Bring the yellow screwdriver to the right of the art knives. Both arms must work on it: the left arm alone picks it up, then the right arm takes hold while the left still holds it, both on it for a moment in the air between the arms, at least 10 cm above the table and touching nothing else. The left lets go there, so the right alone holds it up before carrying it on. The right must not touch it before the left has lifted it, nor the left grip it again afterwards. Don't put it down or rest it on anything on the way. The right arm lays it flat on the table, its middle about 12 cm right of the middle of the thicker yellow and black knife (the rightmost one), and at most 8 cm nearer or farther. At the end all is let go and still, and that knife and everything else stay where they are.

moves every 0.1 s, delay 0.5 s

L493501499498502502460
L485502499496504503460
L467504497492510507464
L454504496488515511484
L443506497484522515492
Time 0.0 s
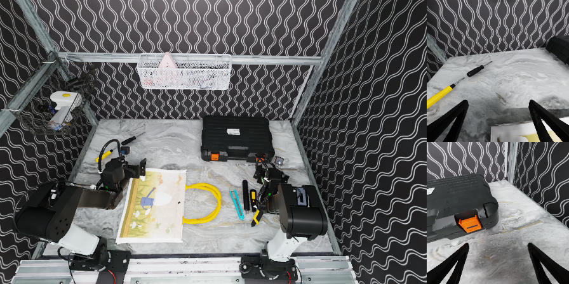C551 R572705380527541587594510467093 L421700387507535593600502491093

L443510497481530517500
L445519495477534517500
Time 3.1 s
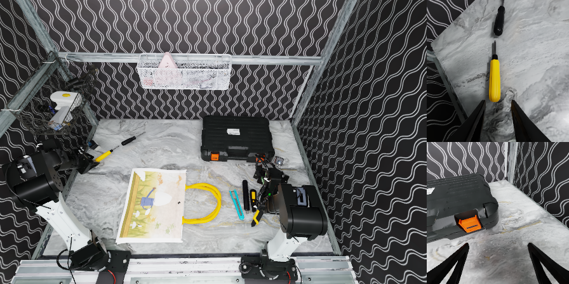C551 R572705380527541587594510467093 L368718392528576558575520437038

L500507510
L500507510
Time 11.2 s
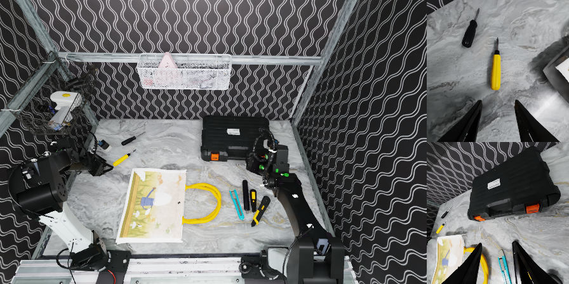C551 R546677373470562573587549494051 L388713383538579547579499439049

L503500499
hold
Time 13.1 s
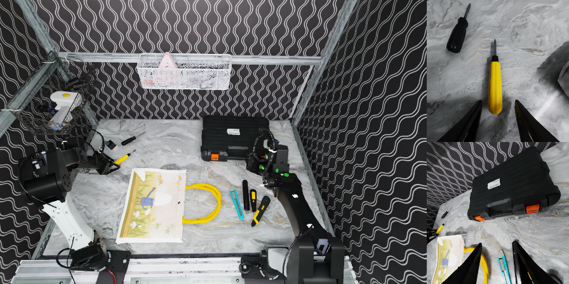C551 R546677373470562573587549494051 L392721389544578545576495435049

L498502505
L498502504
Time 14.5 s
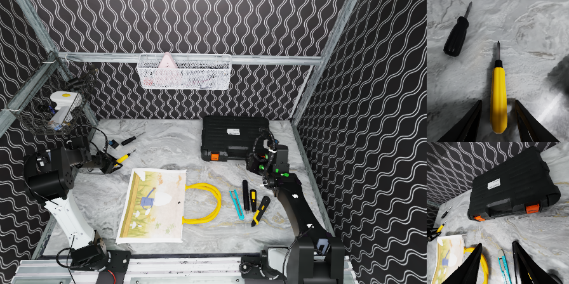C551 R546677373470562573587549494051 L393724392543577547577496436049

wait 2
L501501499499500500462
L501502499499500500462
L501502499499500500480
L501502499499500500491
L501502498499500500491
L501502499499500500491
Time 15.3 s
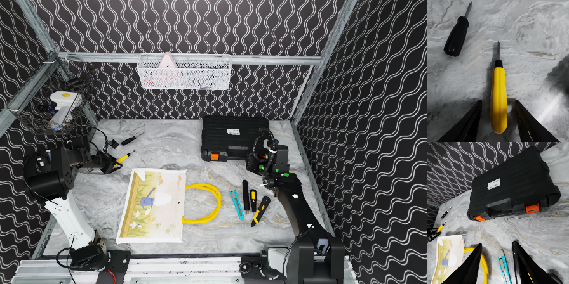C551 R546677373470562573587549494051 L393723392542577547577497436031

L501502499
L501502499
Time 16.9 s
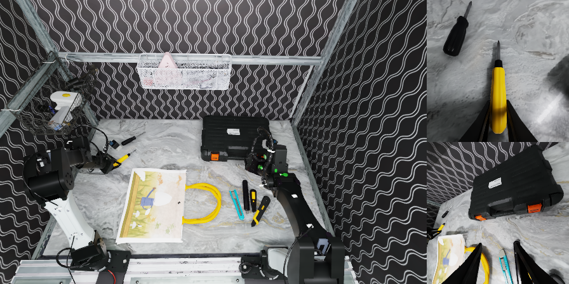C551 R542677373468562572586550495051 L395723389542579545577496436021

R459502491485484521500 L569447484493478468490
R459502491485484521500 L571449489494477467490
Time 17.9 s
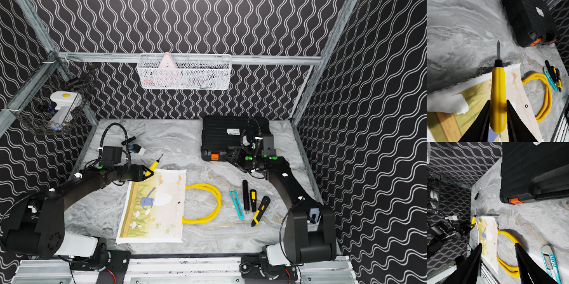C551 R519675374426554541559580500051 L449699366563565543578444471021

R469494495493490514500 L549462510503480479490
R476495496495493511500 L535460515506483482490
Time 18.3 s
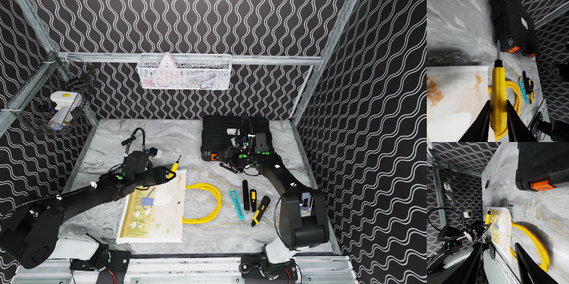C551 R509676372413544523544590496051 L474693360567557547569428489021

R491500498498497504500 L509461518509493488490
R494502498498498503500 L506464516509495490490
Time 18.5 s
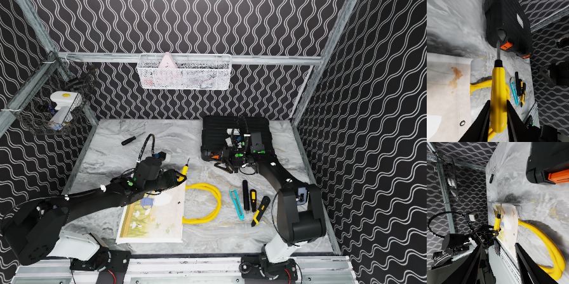C551 R505675372410539518539592495051 L483694357567557548566425497021

R495503497498498502500 L506465514509497491490
R495503497498497502500 L507465513509498491490
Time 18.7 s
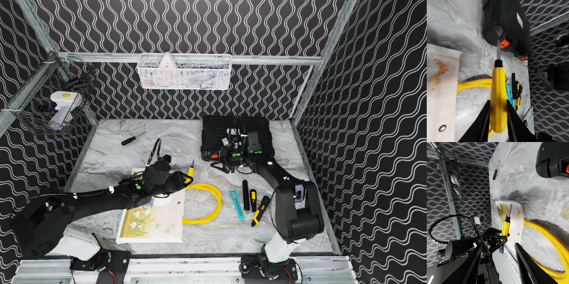C551 R502674371408536515536593494051 L488693357566555552563423502021

R495504496498497502500 L507466513509499491490
R495504497498498502500 L506469511508499492490
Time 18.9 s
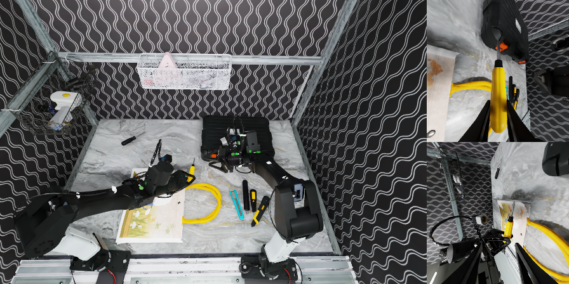C551 R501674372407535515534594494051 L488692358564553555562421504021

R497503498 L504476507506500494490
R499502498 L501484503504500496490
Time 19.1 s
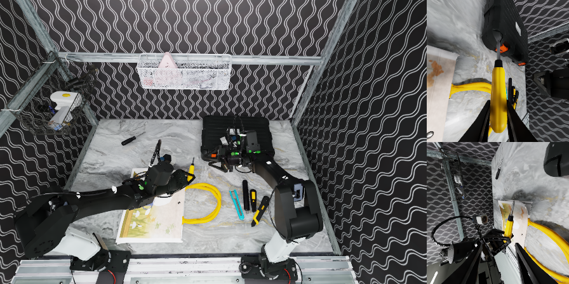C551 R501673372407534515534594494051 L488692359564553556561421505021

R500503498 L499490502503500498490
R501504498 L499494501
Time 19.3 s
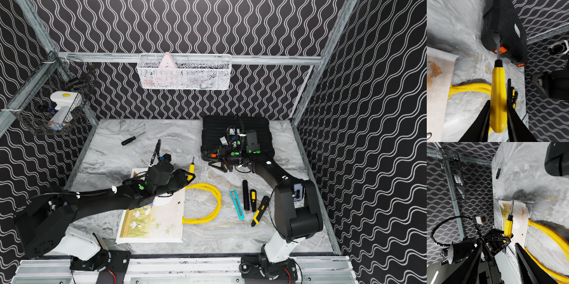C551 R501674372407534514533594494051 L489689360565550557559420503021

R501504498 L498499500
R501503499 L498502500
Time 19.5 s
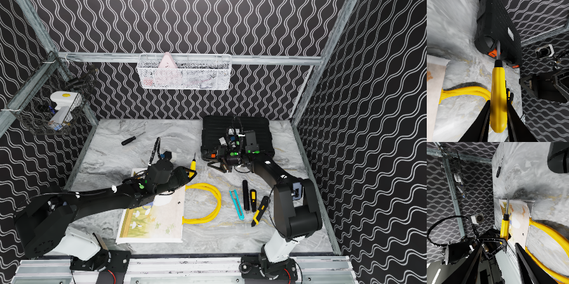C551 R500674372406533513532594494051 L490686361566546559557418501021

R500502500 L498502500
L499502499
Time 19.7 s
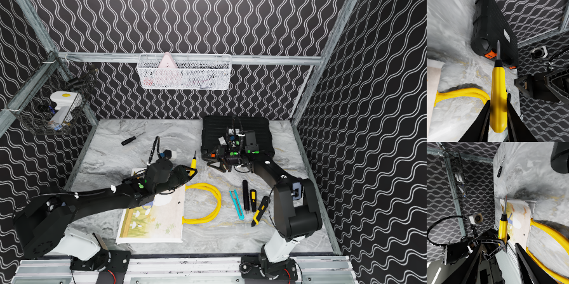C551 R500673372406532513532595494051 L491683362567544560555416499021

L499502499
L499502499
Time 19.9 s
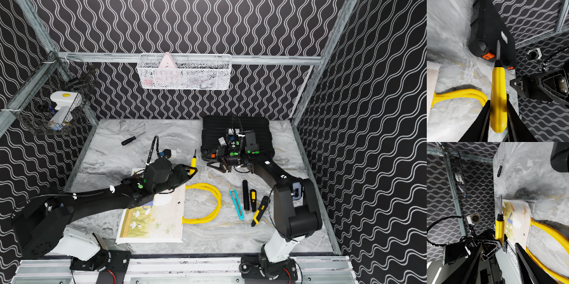C551 R500674371406532513532595494051 L491682362567543560554416499021

L500503499
L499503499
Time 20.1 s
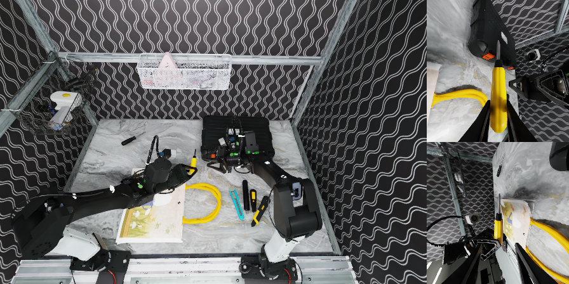C551 R500674371406532512532595493051 L490682362567543561554416499021

L499503499
L499503499
R491503500 L499503499
R482506500 L499503499
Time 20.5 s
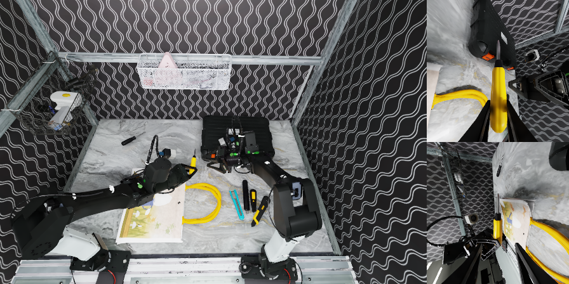C551 R500674371406532512532595493051 L490682362567543561555416498021

R477509501 L500503499
R479508504 L500502499
R484506507503503499500 L500502499
R491502508503503499500 L500502499
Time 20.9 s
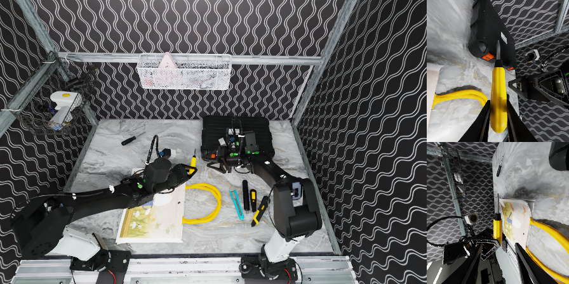C551 R500674371406532512532595493051 L490682362567543560555416498021

R493501508503503499500
R493501507502503499500
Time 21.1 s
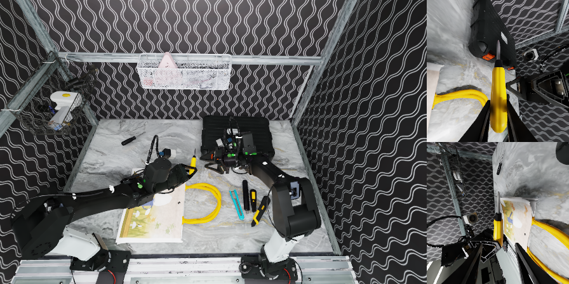C551 R495676370406532510532595492051 L490682362567543560555416498021

R492502507502502499500
R491502506
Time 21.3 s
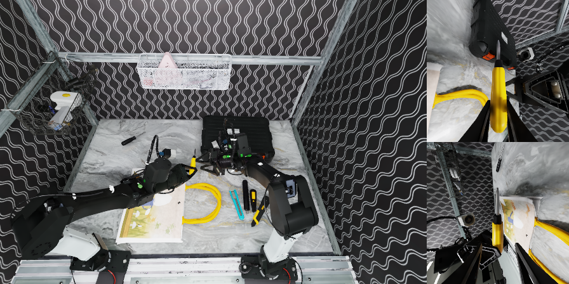C551 R492678370406532510532595492051 L490683362567543560555417498021

R492502506
R492500507502502500500
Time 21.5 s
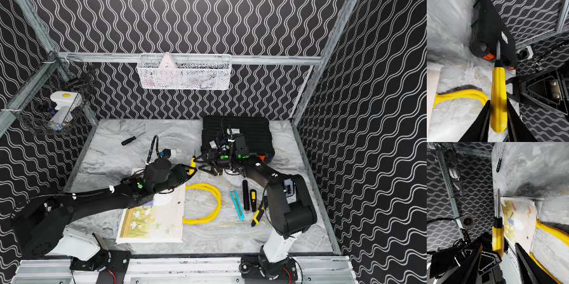C551 R491678370406532510532595493051 L490683362567543560555417498021

R494498507503502500500
R497497507503503500500
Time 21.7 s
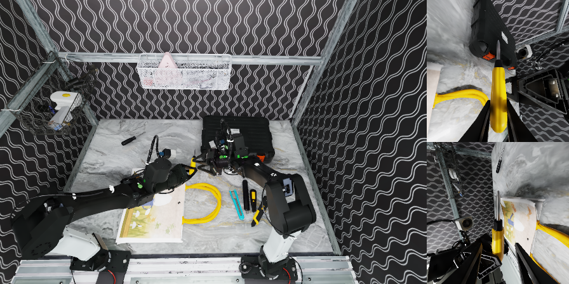C551 R489678370406533510532594493051 L490683362567543560555417498021

R499497507503503499500
R500497506503502499500
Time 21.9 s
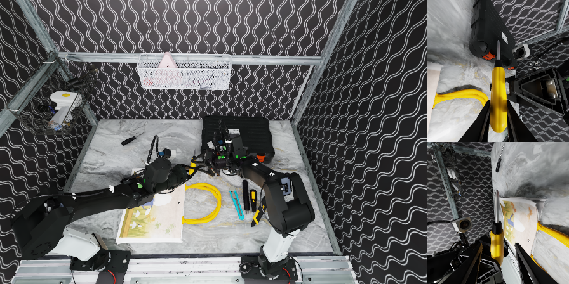C551 R488680370406533510532594492051 L490683362567543560555417498021

R500498505
R500497504
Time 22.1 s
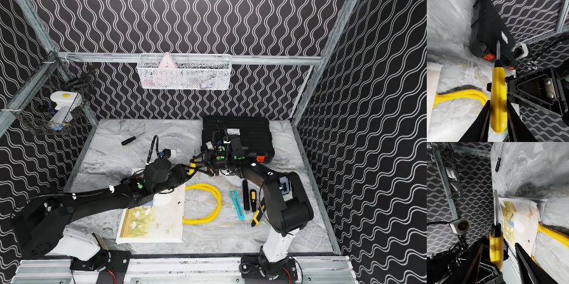C551 R487680370406533510532594492051 L490683362567543560555417498021

R500497504
R499497503
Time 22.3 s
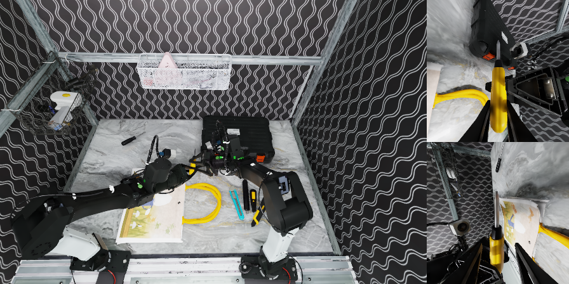C551 R487680371406533511532594492051 L490683362567543560555417498021

R499496502
R499496502
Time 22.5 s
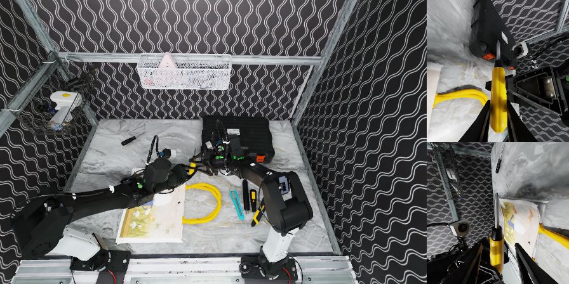C551 R487680371406533511532594492051 L490683362567543560555417498021

R499496502
R500496501
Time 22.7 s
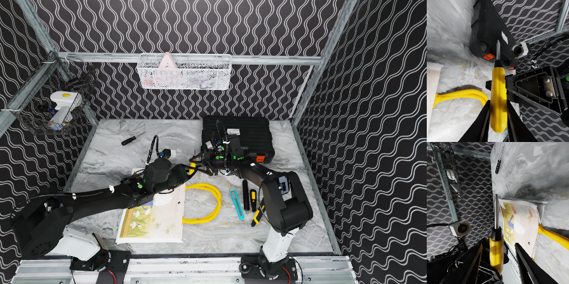C551 R487680371406533512533594492051 L490683362567543560555417499021

R500498501
hold
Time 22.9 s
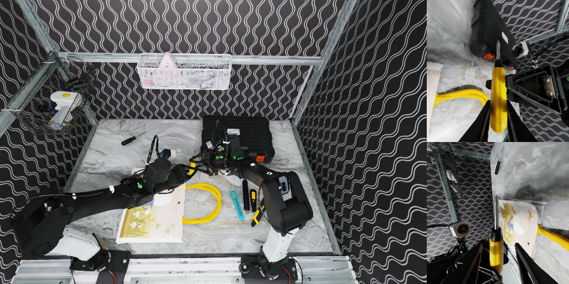C551 R487680371407534512533594492051 L490683362567543560555417499021

hold
hold
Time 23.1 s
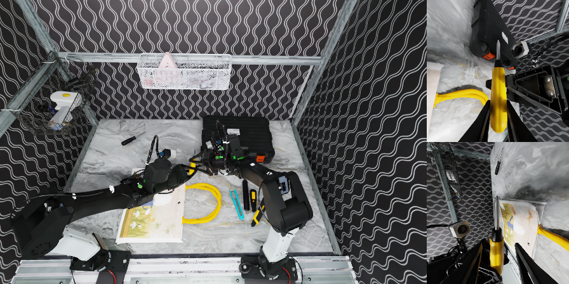C551 R487680372407534513533594493051 L490683362567543560555417499021

hold
hold
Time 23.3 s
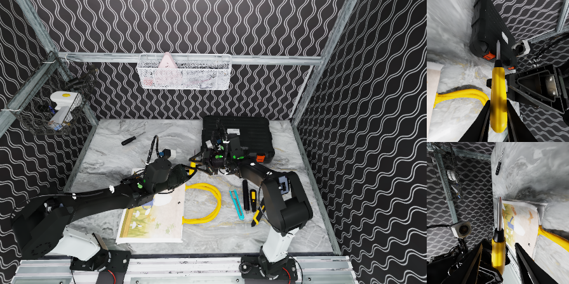C551 R487680372407533513533594493051 L490683362567543560555417499021

R500500500499500500461
R500500500499500500461
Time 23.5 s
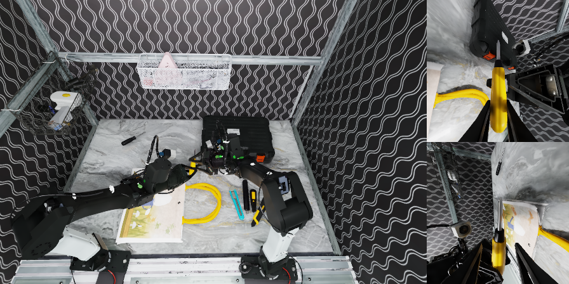C551 R486679372407533513533594494051 L490683362567543560555417499021

R500500499499500500479
R500499499499500501492
R500500499499500501492
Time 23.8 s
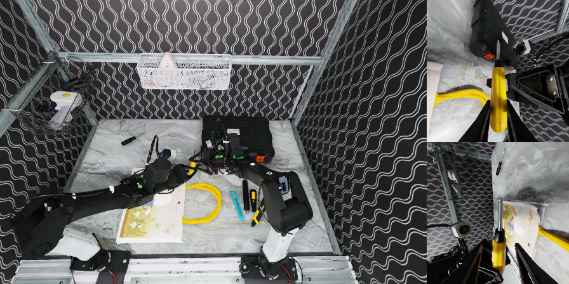C551 R486679372407533513533594494051 L490683362567543560555417499021

R500500499499500501492
hold
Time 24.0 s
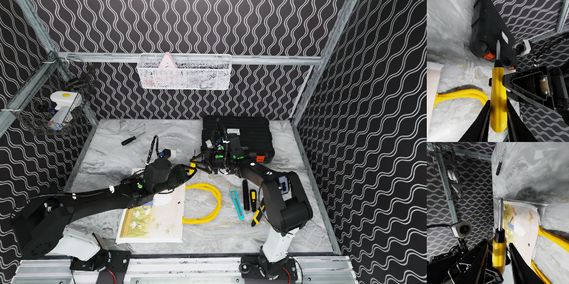C551 R487679372407533513533594494027 L490683362567543560555417499021

hold
hold
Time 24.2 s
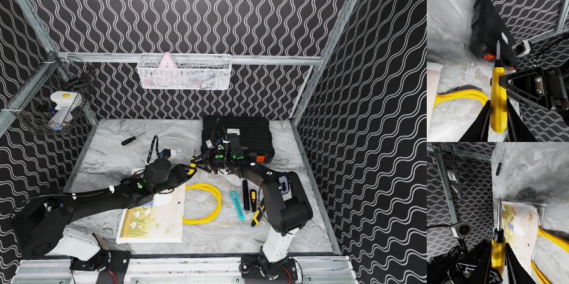C551 R487679372407534513533594494020 L490683362567543561555417498021

hold
L500501500499500500529
L500501500499500500529
L500501500499500500519
R501503498
R501503498
R501503498
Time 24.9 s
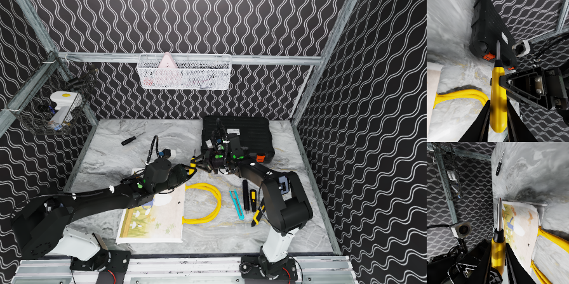C551 R486679372407533513533594494020 L490683362567543561555417498030

R501502499
hold
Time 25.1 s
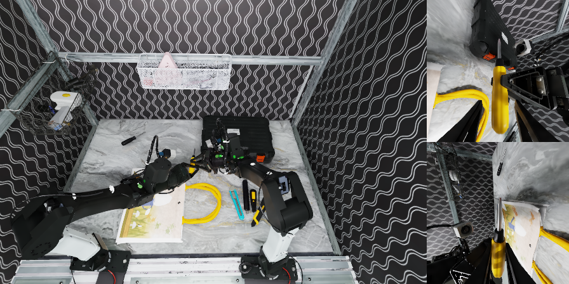C551 R486678372406532513531595494020 L490683362567543561555417499049

hold
hold
